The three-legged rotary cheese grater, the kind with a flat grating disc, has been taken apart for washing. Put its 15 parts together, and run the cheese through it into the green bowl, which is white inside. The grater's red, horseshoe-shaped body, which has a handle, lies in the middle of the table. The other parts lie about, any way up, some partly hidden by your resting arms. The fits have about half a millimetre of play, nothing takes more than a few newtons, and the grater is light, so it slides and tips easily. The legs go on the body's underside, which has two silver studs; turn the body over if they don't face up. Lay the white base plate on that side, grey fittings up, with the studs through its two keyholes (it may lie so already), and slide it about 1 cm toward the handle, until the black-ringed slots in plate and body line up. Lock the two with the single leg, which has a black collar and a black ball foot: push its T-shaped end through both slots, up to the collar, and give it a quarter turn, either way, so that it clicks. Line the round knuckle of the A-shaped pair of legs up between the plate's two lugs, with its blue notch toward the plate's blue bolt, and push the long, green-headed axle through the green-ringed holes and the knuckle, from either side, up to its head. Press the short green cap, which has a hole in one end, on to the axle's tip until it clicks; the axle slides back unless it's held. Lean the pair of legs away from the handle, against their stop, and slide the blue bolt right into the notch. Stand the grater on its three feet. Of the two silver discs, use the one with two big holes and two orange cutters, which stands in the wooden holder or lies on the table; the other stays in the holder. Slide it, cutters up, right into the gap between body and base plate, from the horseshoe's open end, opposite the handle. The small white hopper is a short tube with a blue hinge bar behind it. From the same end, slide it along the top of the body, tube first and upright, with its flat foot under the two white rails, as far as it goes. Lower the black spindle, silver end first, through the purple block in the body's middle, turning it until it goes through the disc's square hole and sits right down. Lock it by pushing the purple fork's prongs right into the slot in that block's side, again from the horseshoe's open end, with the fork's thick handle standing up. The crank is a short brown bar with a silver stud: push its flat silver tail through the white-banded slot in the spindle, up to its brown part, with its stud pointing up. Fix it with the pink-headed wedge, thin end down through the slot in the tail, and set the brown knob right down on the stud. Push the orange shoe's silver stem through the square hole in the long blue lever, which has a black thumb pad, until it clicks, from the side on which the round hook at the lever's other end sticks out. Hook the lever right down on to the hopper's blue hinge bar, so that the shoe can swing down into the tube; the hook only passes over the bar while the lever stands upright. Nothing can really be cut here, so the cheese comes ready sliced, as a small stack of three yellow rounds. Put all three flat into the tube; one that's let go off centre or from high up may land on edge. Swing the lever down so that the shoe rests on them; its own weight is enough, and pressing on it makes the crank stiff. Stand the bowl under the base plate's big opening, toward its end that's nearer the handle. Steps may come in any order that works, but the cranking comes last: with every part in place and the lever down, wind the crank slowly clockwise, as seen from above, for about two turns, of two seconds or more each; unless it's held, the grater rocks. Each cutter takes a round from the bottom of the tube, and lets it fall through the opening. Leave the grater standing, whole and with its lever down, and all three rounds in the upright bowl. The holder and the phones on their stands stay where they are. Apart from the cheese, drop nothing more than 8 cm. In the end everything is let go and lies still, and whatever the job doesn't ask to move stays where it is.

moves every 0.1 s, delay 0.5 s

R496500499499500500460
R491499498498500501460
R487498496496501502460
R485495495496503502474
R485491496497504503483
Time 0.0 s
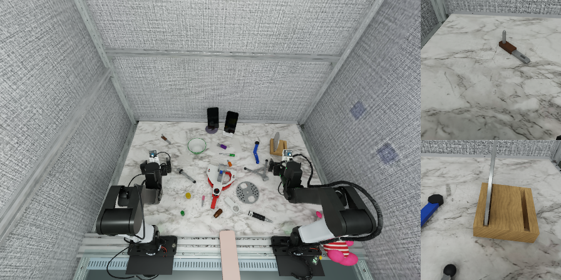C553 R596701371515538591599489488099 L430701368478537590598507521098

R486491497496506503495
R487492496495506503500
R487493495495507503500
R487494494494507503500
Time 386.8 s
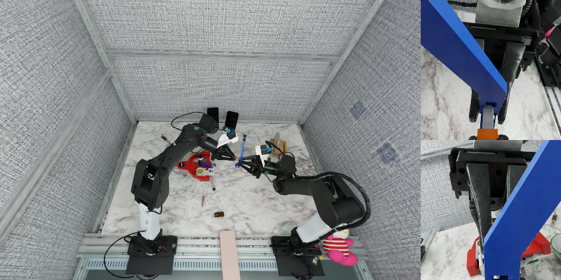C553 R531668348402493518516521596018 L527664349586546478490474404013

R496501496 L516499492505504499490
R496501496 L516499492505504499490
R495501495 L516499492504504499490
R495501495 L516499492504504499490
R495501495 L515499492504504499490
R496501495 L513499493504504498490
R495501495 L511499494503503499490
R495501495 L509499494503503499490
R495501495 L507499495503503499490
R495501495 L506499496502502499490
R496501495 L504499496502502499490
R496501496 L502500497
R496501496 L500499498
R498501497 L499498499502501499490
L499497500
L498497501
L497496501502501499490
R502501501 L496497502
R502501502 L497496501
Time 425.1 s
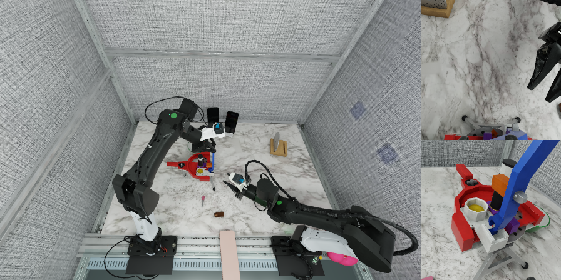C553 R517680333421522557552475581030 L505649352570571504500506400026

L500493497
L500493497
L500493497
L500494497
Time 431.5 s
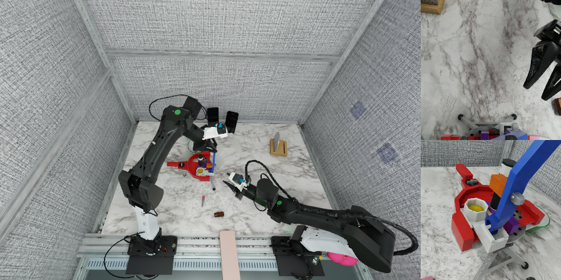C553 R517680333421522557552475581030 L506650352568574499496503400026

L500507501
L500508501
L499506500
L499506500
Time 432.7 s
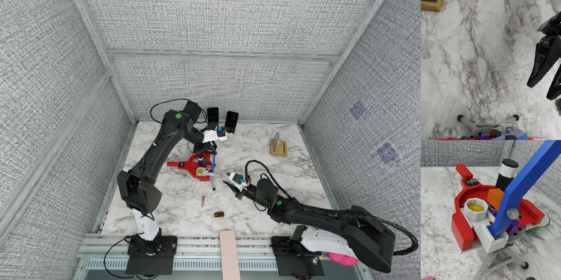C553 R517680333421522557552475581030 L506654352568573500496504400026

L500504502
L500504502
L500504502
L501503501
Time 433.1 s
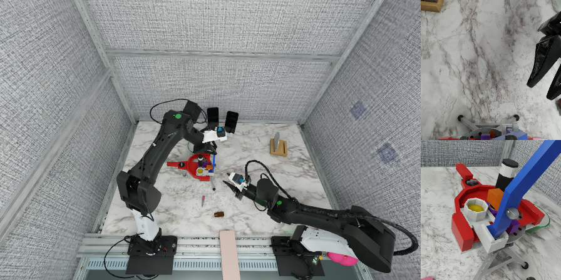C553 R517680333421522557552475581030 L506654352568573500496504400026

L501503501
L501503501
L501503501
L494503502500501501508
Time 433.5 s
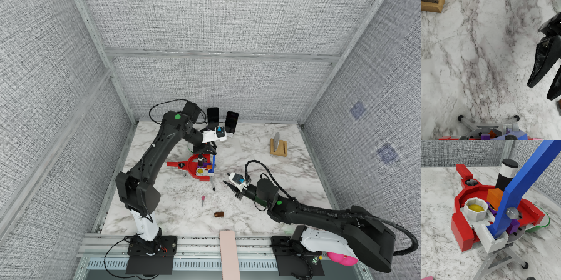C553 R517680333421522557552475581030 L506654352569573501497504400026

L488502503
L480502503500502501500
L473503502
L469505501500502502500
L468507501500502503500
L468509500501502504500
L467510499502502505500
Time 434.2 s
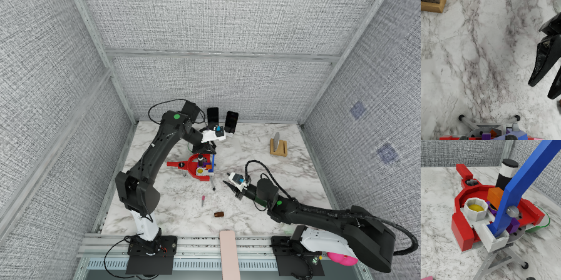C553 R517680333421522557552475581030 L504654352570572501497504400026

L466512499502502505500
L466514499502502506500
L467516499502503506500
L468517499503503506500
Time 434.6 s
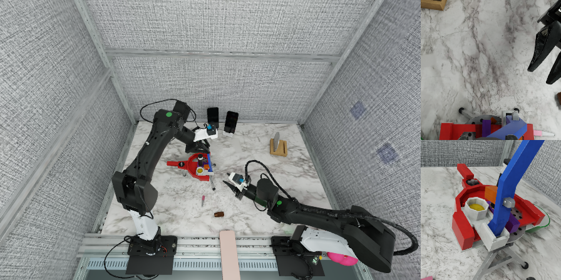C553 R517680333421522557552475581030 L497654353572570500497502400026

L469518499503503506500
L471520499503503506500
L473520499503503506500
L475521499503503505500
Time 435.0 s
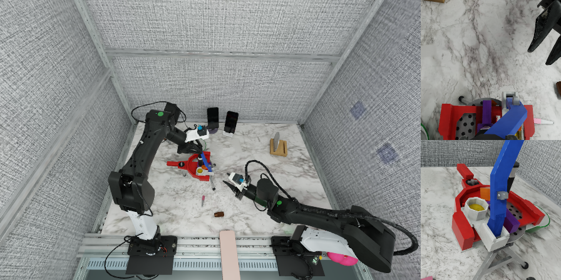C553 R517680333421522557552475581030 L488657354572569499498501400026

L478520499503503505500
L482518499503503504500
L485515499503503504500
L489510498503503504500
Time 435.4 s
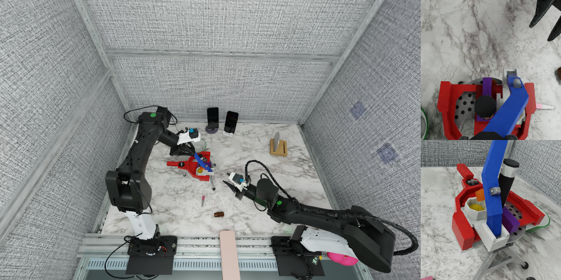C553 R517680333421522557552475581030 L480662354572570499498501400026

L491508498502502504500
L492508498502502504500
L491509498501502504500
L491509498501502504500
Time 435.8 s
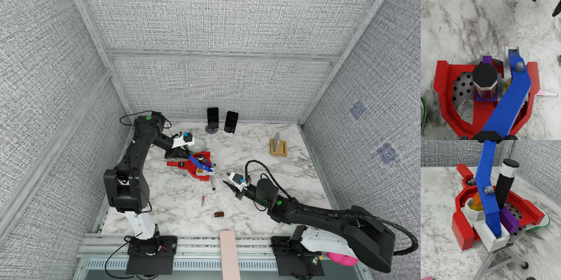C553 R517680333421522557552475581030 L475668354571570499497502400026

L491509498501502504500
L491509498501501504500
L493507498501501504500
L494505498500501504500
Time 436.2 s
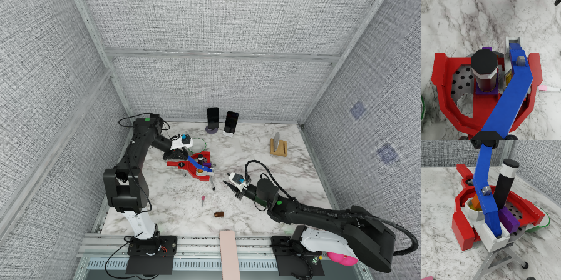C553 R517680333421522557552475581030 L473670354571571500497503400026

L496501498501502503500
L496501498501502503500
L496501498500501503500
L496500498
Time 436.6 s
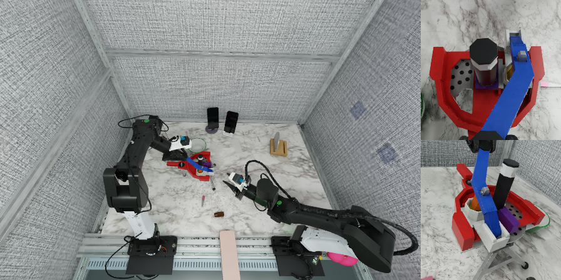C553 R517680333421522557552475581030 L472673354570571500497503400026

L497500498
L497500498
L498499498
L499498499
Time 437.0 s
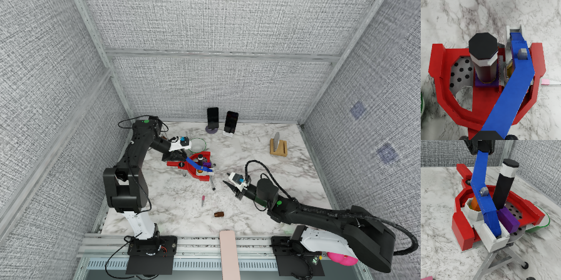C553 R517680333421522557552475581030 L472673354570571500496504400026

L499498499
L500498499
L500498499
L500498499
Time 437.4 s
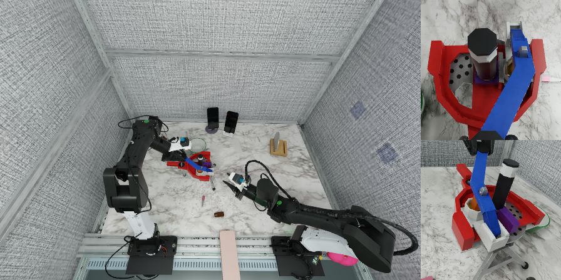C553 R517680333421522557552475581030 L471673354569573500496504400026

L501498499
hold
hold
hold
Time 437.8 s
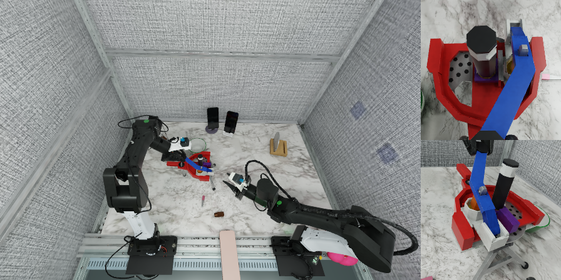C553 R517680333421522557552475581030 L471673354568573500495504400026

hold
L501499499500500499514
L501499499500501499514
L501499499500500499509
hold
L501497500
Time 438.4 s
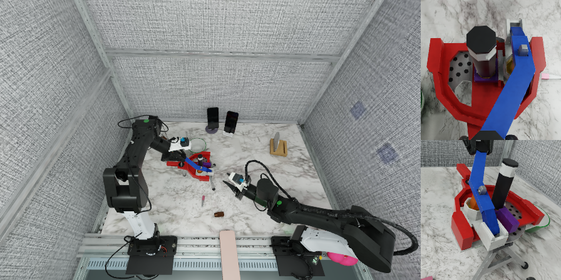C553 R517680333421522557552475581030 L471673354568574500495504400026

L501496500
L501493500
L502491499
L502491499
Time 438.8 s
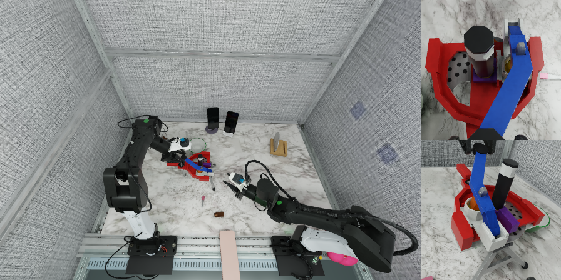C553 R517680333421522557552475581030 L471673354568574499495503400039

L502491498
L502490498
L502490498
L503485498
L503480497
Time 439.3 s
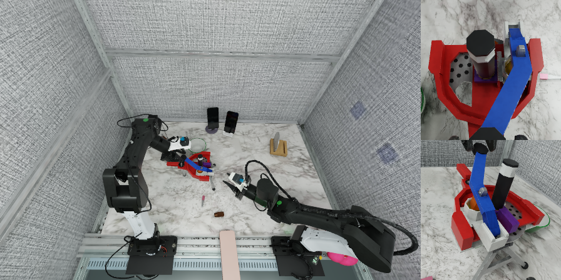C553 R517680333421522557552475581030 L471671354568574500495504400039

L500473502499496499500
L497472505498491499500
L495479511496484498500
L492488515495479498500
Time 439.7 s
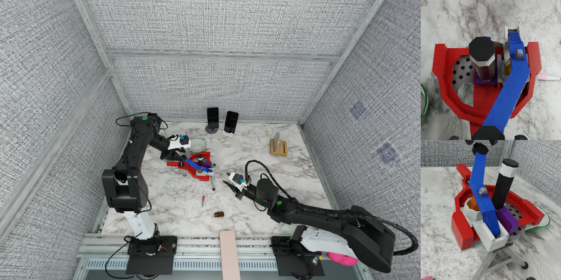C553 R517680333421522557552475581030 L471668354568574500495505400039

L491494518496477498500
L492494520499477498500
L492496519500478498500
L491498521501478499500
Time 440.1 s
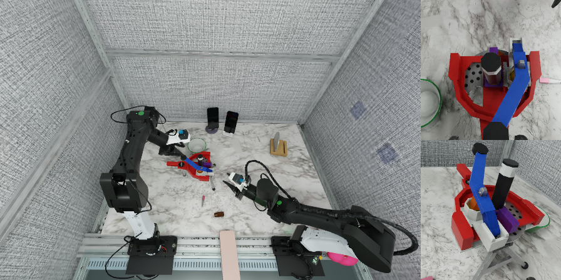C553 R517680333421522557552475581030 L470659356568574506500508400039

L490500522501478499500
L490501524502479499500
L490501524502479499500
L490501525503479500500
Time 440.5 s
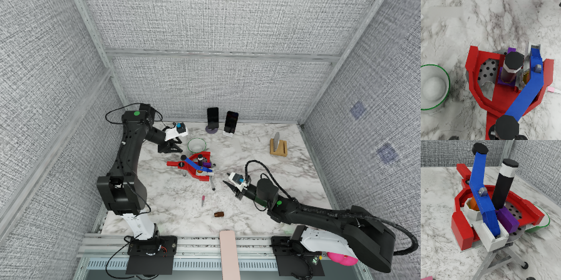C553 R517680333421522557552475581030 L468657359567573516520503402039

L490501525503479500500
L491500525504479500500
L491500525505479500500
L490500526505478499500
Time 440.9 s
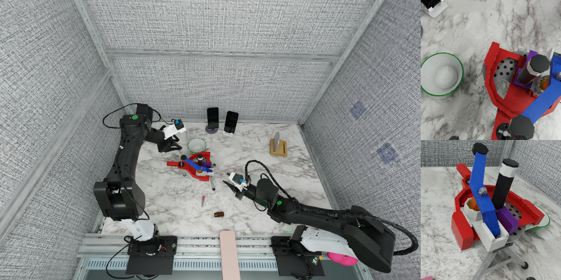C553 R517680333421522557552475581030 L465658363563573527538502407039

L489500528505477499500
L488499530506475499500
L488500531506474500500
L488500531507474500500
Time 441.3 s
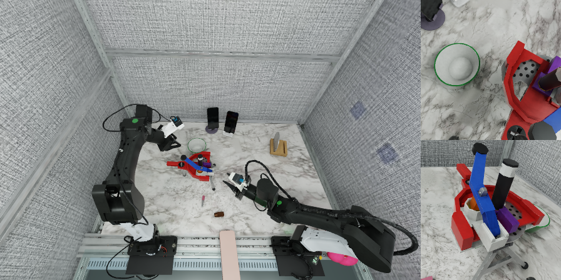C553 R517680333421522557552475581030 L462660368556574537554501416039

L488499532507474500500
L487499533508473499500
L486499533508473499500
L486500533508472499500
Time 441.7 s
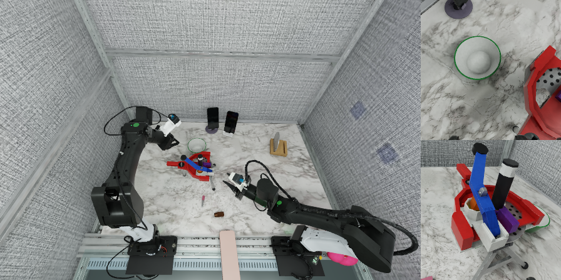C553 R517680333421522557552475581030 L459663373547575547571500429039

L485500535508471500500
L484503536508469500500
L483508538508468499500
L481514538506467499500
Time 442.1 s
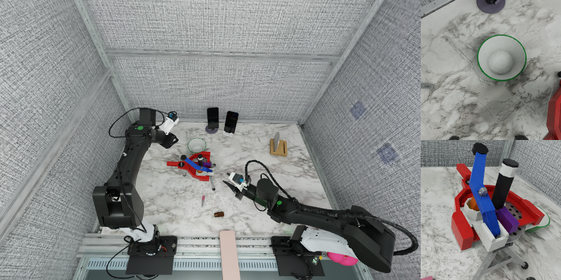C553 R517680333421522557552475581030 L455667378534575556585500447039

L481517538506467499500
L481515538507466499500
L481512538508466500500
L480509538510466500500
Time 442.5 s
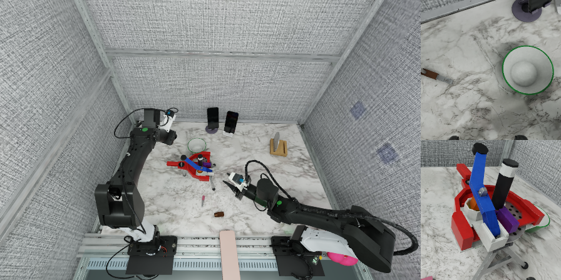C553 R517680333421522557552475581030 L452668384519574564595502470039

L480506539511466500500
L480504539512466500500
L480505539512465500500
L481509537511465500500
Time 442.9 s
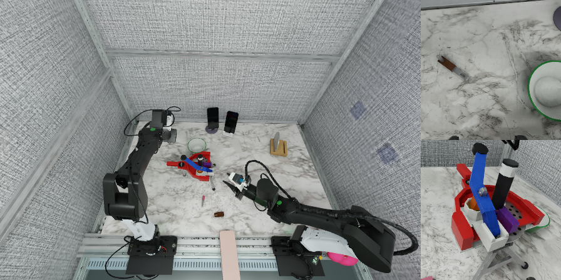C553 R517680333421522557552475581030 L448677391500577564600502497039

L481513534510465501500
L480516530509466501500
L480520526508467501500
L481520521507469502500
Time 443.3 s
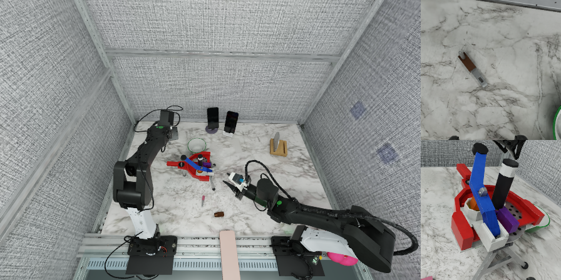C553 R517680333421522557552475581030 L443684399481576561597504526039

L484517517506474502500
L487514512505478502500
L489512509505482502500
L490510508505485503500
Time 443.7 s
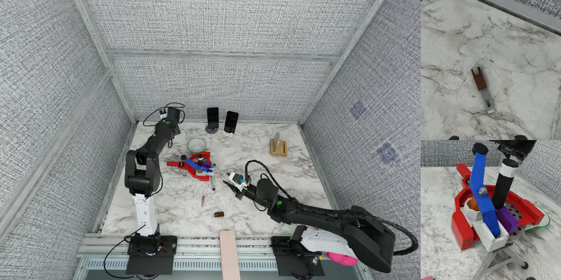C553 R517680333421522557552475581030 L439690408463574556585502552039

L491510507504487503500
L492509506504489504500
L492509506504490504500
L493508506503490504500
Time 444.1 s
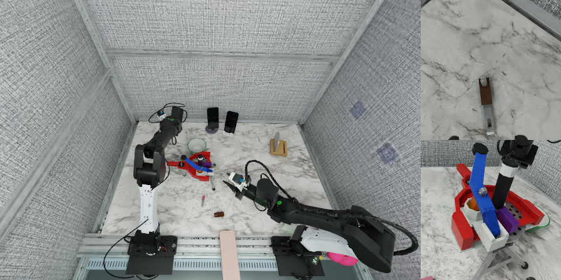C553 R517680333421522557552475581030 L435696413454574548573501568039

L493508507504490504500
L493507506504491504500
L494506503503493504500
L495503503503495504500
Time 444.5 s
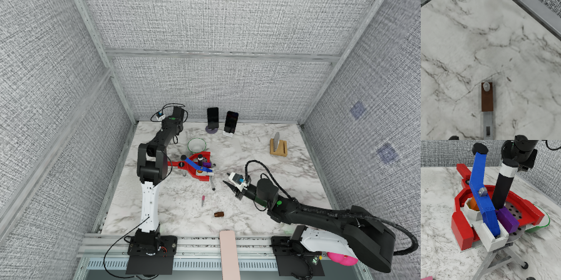C553 R517680333421522557552475581030 L434699414450574545567501574039

L495501503503495504500
L495501503503496504500
L496501504503496504500
L497502503503497503500
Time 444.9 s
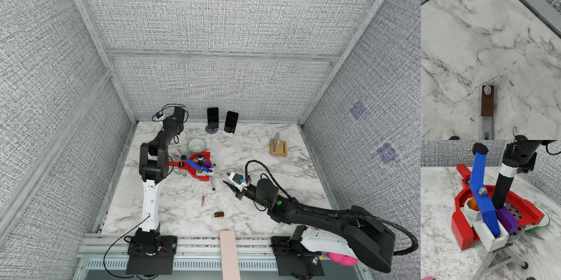C553 R517680333421522557552475581030 L433701415448574542563501577039

L498501503503498502500
L500499503
L500499502
hold
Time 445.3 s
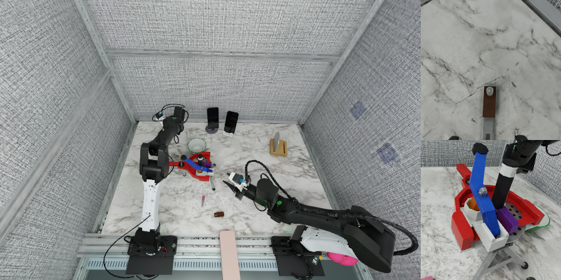C553 R517680333421522557552475581030 L433701415446573542562501579039

hold
L500502498
L500503498
L500502498
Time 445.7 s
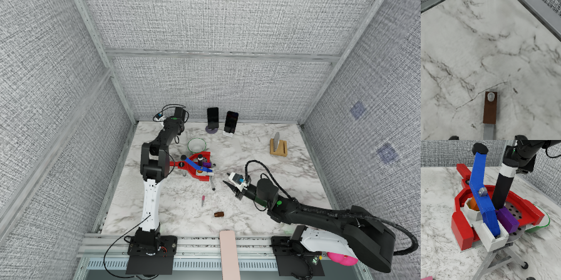C553 R517680333421522557552475581030 L432701416443571542560500580039

hold
hold
hold
hold
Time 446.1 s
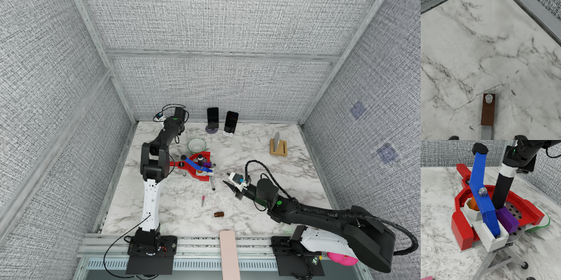C553 R517680333421522557552475581030 L432702416443571542560500580039

hold
L497507504500502500500
L493515507500503500500
L489526511500505499500
L488530514500506499500
L487528514500505499500
L489528514500504499500
L493525513500504499500
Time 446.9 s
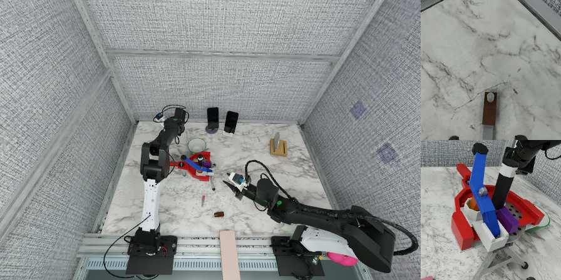C553 R517680333421522557552475581030 L432703416443570543561501579039

L495523512500504498500
L495519509499503498500
L495518507499503499500
L495516507
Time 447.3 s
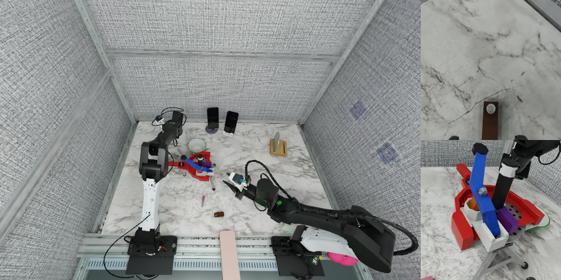C553 R517680333421522557552475581030 L428710418444570545563501578039

L496515507
L495516506
L494516507
L494515506
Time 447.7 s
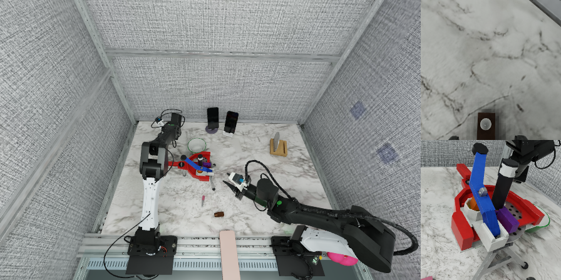C553 R517680333421522557552475581030 L427714420445570546564500577039

L496512506
L498507506
L499504506
L499504506
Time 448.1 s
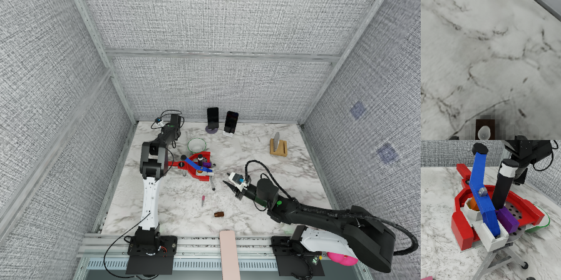C553 R517680333421522557552475581030 L426717421445570546565500576039

L499504506
L499503505
L499501504
L500498503
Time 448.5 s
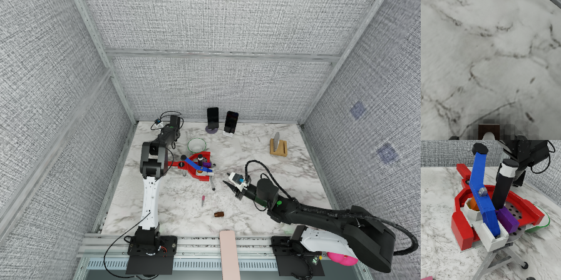C553 R517680333421522557552475581030 L425719421445570546565501576039

L501497503
L501498501
hold
hold
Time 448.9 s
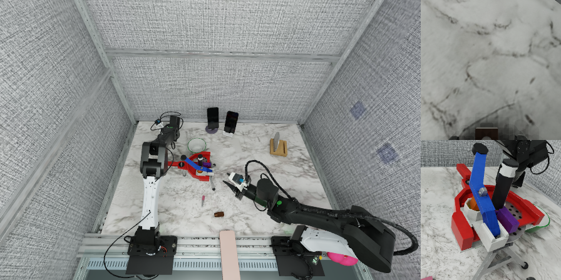C553 R517680333421522557552475581030 L425721422447571546566501575039

hold
L500501499500499500461
L500501499500499500461
L500501499500499500484
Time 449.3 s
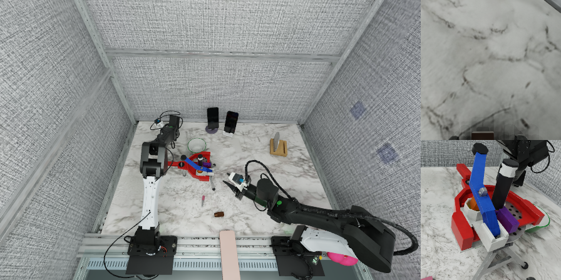C553 R517680333421522557552475581030 L425720423447571547566500575039

L500502499499500500486
L500502499499500500486
L500502499499500500486
L500502499
